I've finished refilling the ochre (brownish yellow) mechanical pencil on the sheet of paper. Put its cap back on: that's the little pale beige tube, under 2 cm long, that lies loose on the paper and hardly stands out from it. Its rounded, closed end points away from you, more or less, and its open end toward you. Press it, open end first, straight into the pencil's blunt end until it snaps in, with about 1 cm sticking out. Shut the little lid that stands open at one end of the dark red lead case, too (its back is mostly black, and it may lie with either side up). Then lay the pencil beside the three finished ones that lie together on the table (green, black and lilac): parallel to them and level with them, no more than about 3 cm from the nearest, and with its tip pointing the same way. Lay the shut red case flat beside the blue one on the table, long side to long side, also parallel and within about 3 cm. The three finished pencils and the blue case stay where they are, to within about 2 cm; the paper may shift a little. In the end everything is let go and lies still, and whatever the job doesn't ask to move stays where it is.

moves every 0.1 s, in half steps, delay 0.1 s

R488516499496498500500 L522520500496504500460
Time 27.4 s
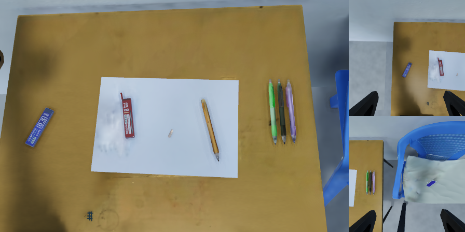C569 R593639325500587549600500500092 L415640327499588548600500502092

R476532498492496501500 L546540498490508501460
R470544497488496501500 L562552498488510501460
R464542499490496499500 L562546498490508501475
R466536501494498499500 L556540501494504503484
R468536503494498499500 L554538501496502502500
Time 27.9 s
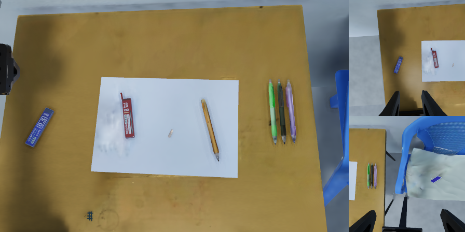C569 R587646324498591541600501504092 L426651326505593537600498493030

R470536503494500499500 L556542501496502504500
R470536503496500498500 L557544503496502504500
R468538503494498499500 L555544503494502505500
R468540503494498499500 L555544505494500505500
R468540503494500499500 L557550509492500505500
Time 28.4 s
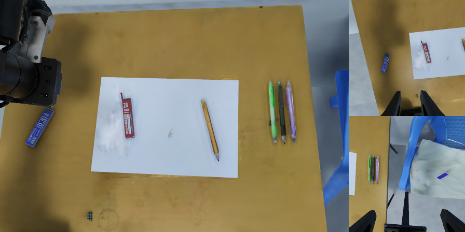C569 R581655323497594533600501508092 L440661324506596529599498484028

R468542503492500499500 L557556509490502505500
R466544505492500499500 L557560509488502505500
R466546505490498497500 L559558507490502505500
R466548505490498497500 L559556507490504505500
R466548503490498497500 L561558504490504505500
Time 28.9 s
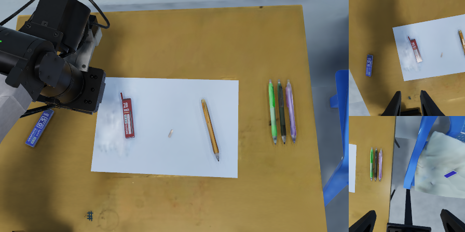C569 R574664322497596526599500512092 L453673323506598519597498477028

R468550503490500497500 L561558506488504505500
R468548503490500497500 L561560504489504507500
R468550501488500497500 L560560502489504507500
R466550501488498497500 L562560500489504507500
R466550499488498497500 L562558500488504505500
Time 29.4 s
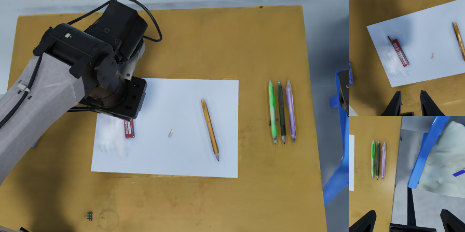C569 R567673322497598518599500515092 L466685323504600509596499470028

R466550499488498497500 L560560502488506505500
R466550497488498497500 L561558504490506505500
R468550497488498497500 L563556506492506503500
R467552495488498497500 L555558507494504501500
R469548495488498497500 L543560508
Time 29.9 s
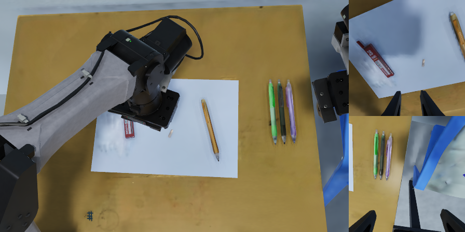C569 R560682322498600510598500519092 L476700322499600500593501464028

R471544495490498497500 L531556507
R476536496490500497500 L524552502498498498500
R483526494492500499500 L516540495
R485526493492500499500 L511532491
R483524492492500499500 L507526489
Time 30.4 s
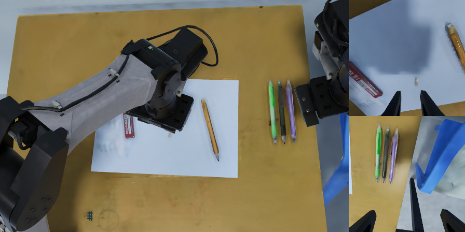C569 R556689322499600505598500521092 L481709324499600501593501463028

R481528490490498497500 L503526488494498501500
R483530488490498497500 L501526488492498501500
R485526487490500499500 L501526486492498503500
R487522489492500499500 L501524486494498503500
R487522487490500499500 L501524486494498503500
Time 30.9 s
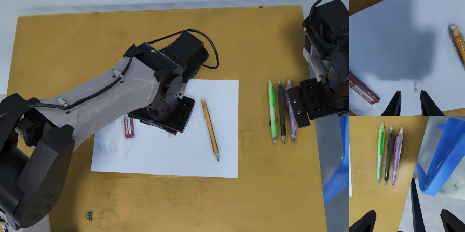C569 R553692322500600503597499522092 L481712325500600501593501463028

R487524487490500499500 L501522486494498503500
R491518487490500499500 L501518488494498503500
R493514487492500499500 L499516486492500503500
R495510486494500499500 L499512486492500503500
R495508486494500499500 L499512484492500503500
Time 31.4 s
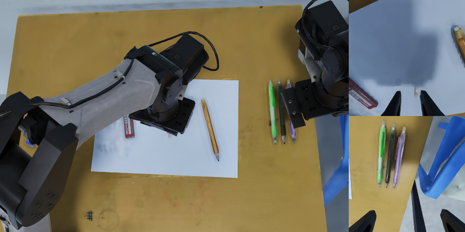C569 R552695323501600501597499523092 L481713325500600502593501463028

R497508486494500499500 L499512486492498503500
R497508486494500499500 L499510486492500503500
R499508488494500499500 L501510486494500503500
R501506488 L501504488
R501504490 L499500492
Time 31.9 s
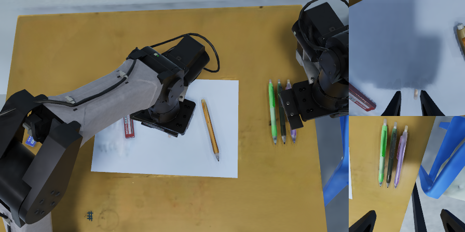C569 R551695322501600501597499523092 L482715324499600500593501463028

R501500492 L497500494
R501500494 L493500495
R501500494 L493500495
R501500494 L494500497
R501500494 L494500497
R501500494 L496500496
R502500496 L496500496
L496500498
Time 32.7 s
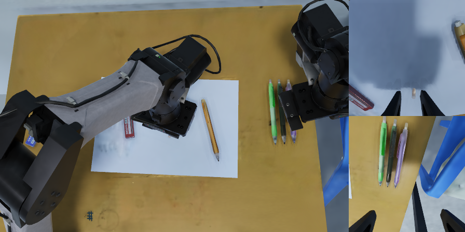C569 R551695322501600500597499523092 L482715323499600499593501463028

hold
hold
hold
hold
L504504496500500500492
L509506491500500500492
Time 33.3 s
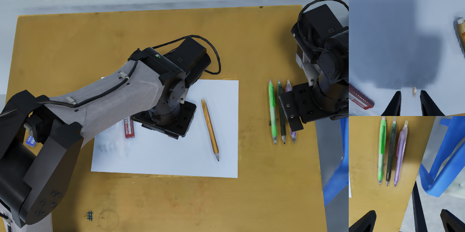C569 R551696321502600499597499523092 L482715323499600499593501463026

L509508491
L509512493
L508516497
L508520501
L511520505
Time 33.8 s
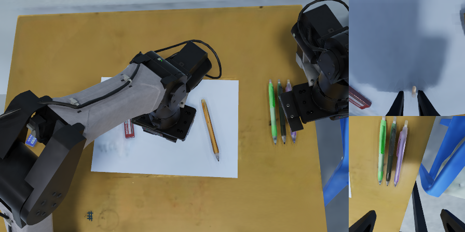C569 R551696321502600499597499523092 L481717321497600497593502464020

L515514509505502493500
L515512511505502493500
L515512511505502493500
L515512509506502495500
L515512509506502495500
L515512509506502495500
L513512507506502495500
L513512509506502495500
L513512507506502495500
L513512507506502495500
L513512507506502495500
L513512509506502495500
L513512509506502495500
L513492509506502495500
L513472509506502495500
L513472509506502495500
L515474511505502493500
L515474511505502493500
L515474511505502493500
L515474511505502493500
L515474511505502493500
L513476509506502495500
L511478507506502495500
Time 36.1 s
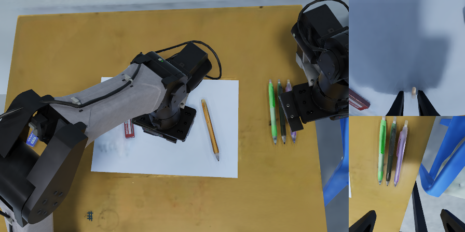C569 R551696321502600499597499523092 L482717321498600497593501464020

L506482503
L502486502
L500494502
hold
hold
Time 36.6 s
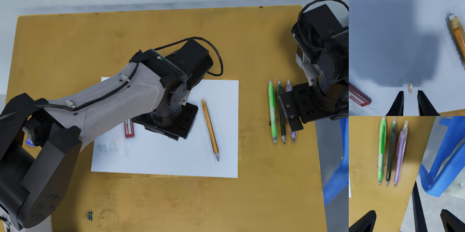C569 R551696321502600499597499523092 L483714322499600499593500463020

hold
L498506504
L497510510
L497510510
L497516510
L497524506
L499530506
L499534506
L497534506
L497534506
L496534504
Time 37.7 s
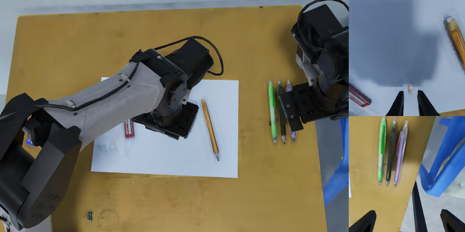C569 R551696321502600499597499523092 L483714322500600499593500463020

L496534504
L494534505
L494532503
L494522501
L494510503
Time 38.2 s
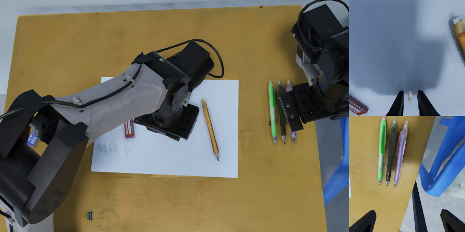C569 R551696321502600499597499523092 L483717322500600499593500462020

L496506502
L494506501
L494506501
L496506500
L496504500
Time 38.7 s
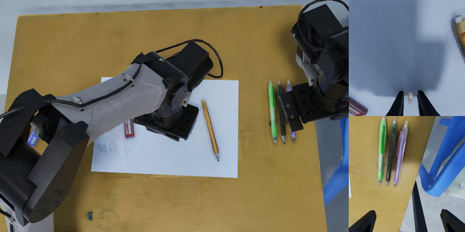C569 R551696321502600499597499523092 L483717322500600498593499462020

L496504500
L496504500
L496504500
L496504500
L496504500
L496504500
R500500500500500500460 L496504500500498502480
R500498500500500500460 L496502500500498502480
R500500500500500500460 L494502499500498504493
R500500500500500500471 L492502499
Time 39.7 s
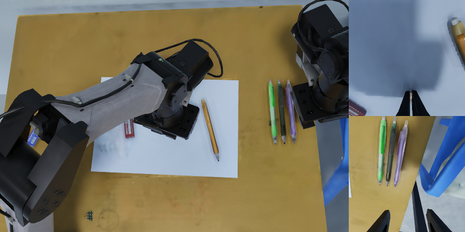C569 R551696321502600499597499523048 L484717322501600498593498462004

R500500500500500500481 L492502499
R500500500500500500495 L492502499
L492472501500498502497
L492442503500498498497
L490418505
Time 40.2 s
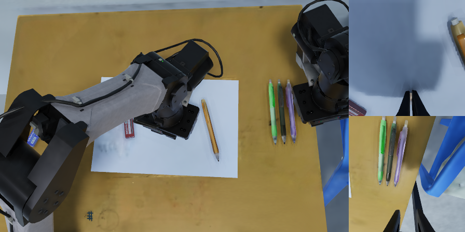C569 R551696321502600499597499523025 L484717322501600498593498462004

R470502501 L485410513498494482497
R440504502 L488404521499494466497
R442502501 L497414516501496464497
R436504500 L503424512500498456496
R432502500500506502500 L510436503497502450497
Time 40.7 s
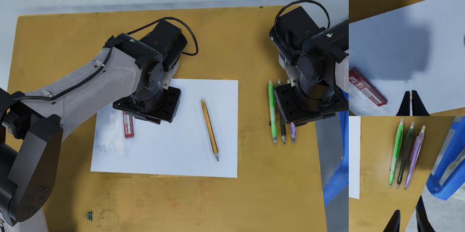C569 R543696322502600499597499526025 L476711328507600498595493471004

R444502501500506502500 L518444498498504454496
R436504498 L519440514503502449497
R432504498500506500500 L526434524509500443497
R444502499500506500500 L530436521511502449497
R437504494 L525432528513500445497
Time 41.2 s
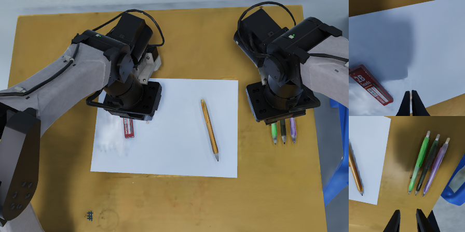C569 R530697323501600500597499525025 L471711328525597492594474479004

R435504494498508498500 L527430530515500440497
R445504497498506498500 L528430525515502446496
R439508494498504498500 L525428530515500444497
R439510492496506496500 L527424534517500440497
R451508494498506496500 L529426527517502448497
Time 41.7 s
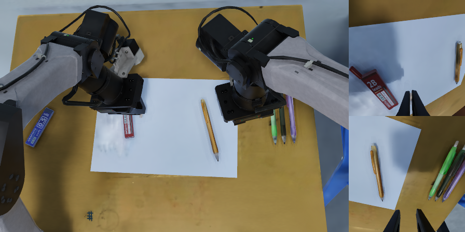C569 R518698324500600500597500525025 L468710331544589494588455487004

R449516491498504496500 L523426530517500448497
R459520490496504496500 L527428528517500450497
R455520494498504496500 L527428528517500450497
R469518493498504496500 L524432524516502458497
R485522489496504496500 L528434521517504462497
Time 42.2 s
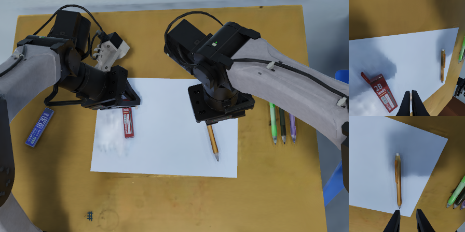C569 R507701324500600500597500524025 L466707335561579499579439493004

R497524492 L528438519517504464496
R497528494 L526442518515504464497
R497530494 L522444516515504466497
R495532494 L524444518515504468497
R493534495 L524448516513504471497
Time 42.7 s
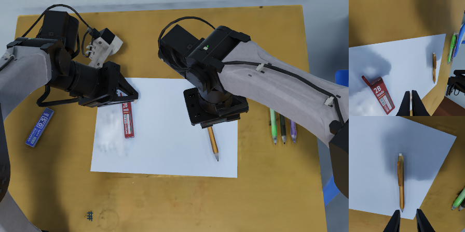C569 R506703324502600499597499523025 L465705337569573502573432495004

R493538495 L523448514513504471497
R495542492 L521450514513504471497
R497536492 L521452512512504473497
R497530492 L523454512512506477497
R495524492 L525454510512506479497
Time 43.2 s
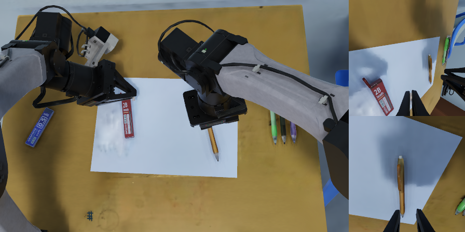C569 R505706324502600499597499523025 L465704338573569505569427496004

R497522492 L525454508512506481496
R497522492 L525454508512506481497
R499522490 L525452508510506481497
R497518492 L523454508510506483497
R497512494 L519460508511506485497
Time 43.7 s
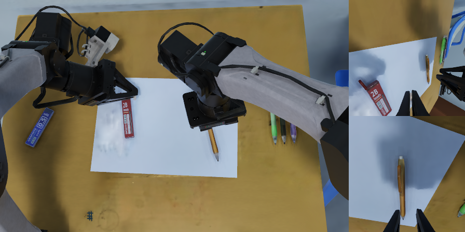C569 R505708323502600499597498523025 L466703339575566505566425495004

R498504500 L515464509511504489497
L511470509509504493497
L505476510510502497497
L501484508506502499497
L500496502
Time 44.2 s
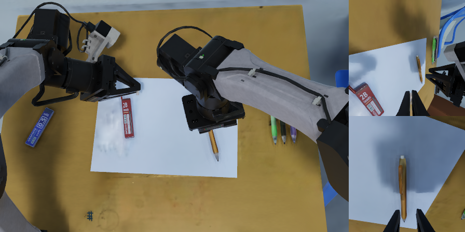C569 R505709323502600499597499523025 L468699340579561506561421491004

hold
L500506496
L500506496
L500506496
L500506496
L500504496
L500504498
L500504498
L498504498
R493512495 L498504498
R489522489 L498504498
R485528487502498500500 L500504498
R483532490 L500504498
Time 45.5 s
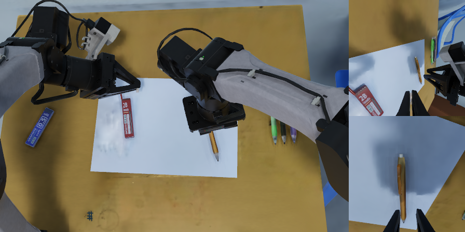C569 R505711322502600498597498523025 L468698340579561507561422489004

R486532495 L498504498
R490532501 L498504498
R492530503 L498504500
R492528503 L500504500
R492526503 L500504500
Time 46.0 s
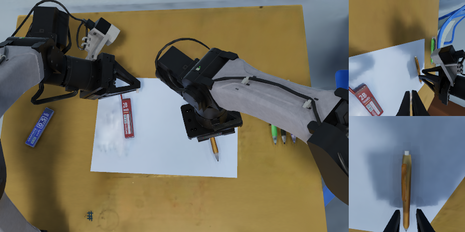C569 R504715321502600498597498524025 L468698340579561506561421490004

R492526503 L498504500
R492520503 L500504500
R492516503
R492512503
R492512503
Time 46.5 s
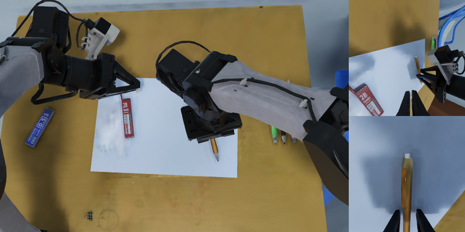C569 R504717321502600499597499523025 L468698340579561506561422490004

R492512503
R492512503
R494512503
R494512501
R496512500
R496510500
R496510500
R496510500
R496510500
R496510500
R496510500
R496510500
R496510500
R496504500500500500481
R496496500500500500481
R496498498500498500492
R496498498
R496498498
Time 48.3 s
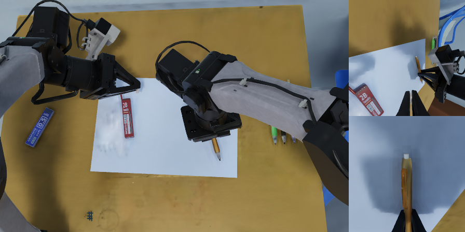C569 R504717321502600499597498523010 L468698340579561506562422490004

R496498498
R496468498
R496438498
R494418501
R507422489499502514491
R520438474497504528491
R527444463498506540491
R512434475503508556491
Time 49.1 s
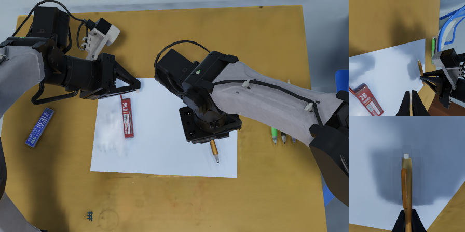C569 R504714317499600496597502524010 L468698340579561506562422490004

R493428495510510565491
R488432499512512569491
R484440497512512569491
R482442498512512569491
R478442504512510565491 L530502499
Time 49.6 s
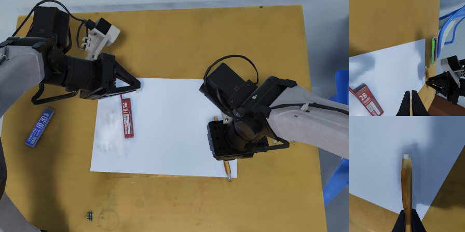C569 R509713309471596495594529517010 L468698340579561506562422490004

R477440510514510561491 L558504501
R475440512515510557491 L583506502
R477440516514508547491 L563502510
R479440516514508545491 L560500521506492499496
R481442516514508547491 L565500526506492499496
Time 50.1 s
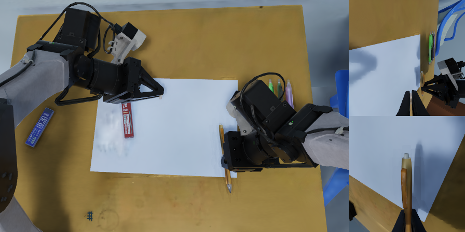C569 R509713305450587498586550511010 L480699337579562501561422490004

R489444509515510549491 L579502525506492499497
R487444511514508543491 L566502520508494499497
R483440516516508545491 L565498526510492499497
R480436518516508547491 L567494530510490499497
R485440513516508547491 L571496530510492499497
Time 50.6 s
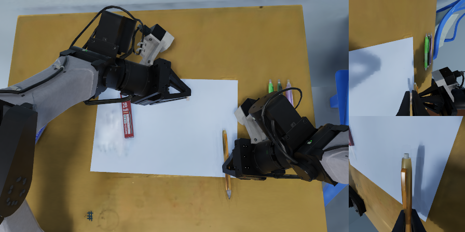C569 R510714302437578501578563506010 L493701337578563501563422491004

R485438515516508543491 L569492528510494497497
R482436524517504537491 L554484523514492495497
R481432528517504531491 L538478521516492495497
R483434530519502526491 L529480511516492495497
R486442523516500521491 L522484504514494495497
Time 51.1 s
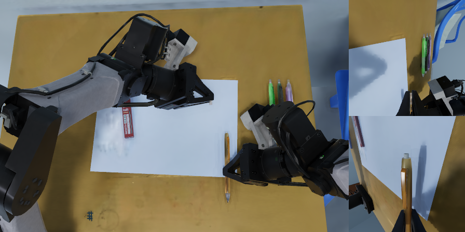C569 R510714301429570504570571503010 L504704335577564501564423493004

R490446521514500519491 L518484502512494495497
R492448521514500517491 L517476506514496495497
R494454519513500515491 L517470510516496495496
R495468511511500511491 L517470508518496494496
R496484502505498506491 L517470506517496492497
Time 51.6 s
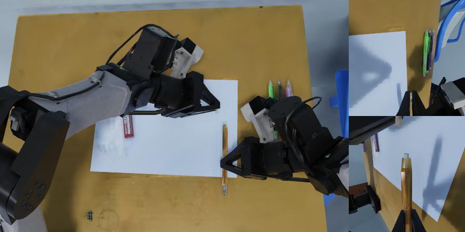C569 R509708303424564508565576507010 L507707332576565500565424495004

L515466509517496492496
L512460517517496492496
L510456523519496490497
L508454525519496490497
L508454523519496490497
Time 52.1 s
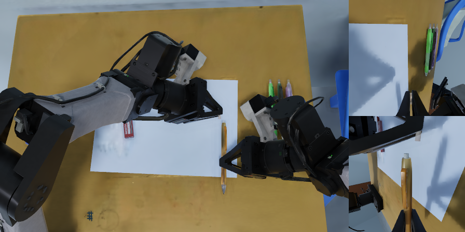C569 R508706303422562508563577508010 L508708329576565500565424495004

L506456522517496492497
L506462520515498493497
L503476514512498495496
L501494508
hold
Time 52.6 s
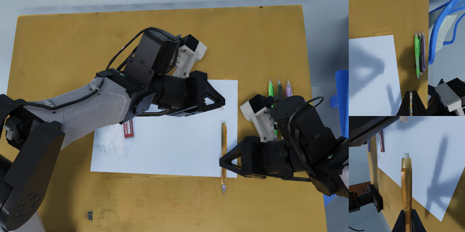C569 R508706303422562508563577508010 L509702332578562506562422490004

hold
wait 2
L498502496
L497504494
L497502492
L497500492
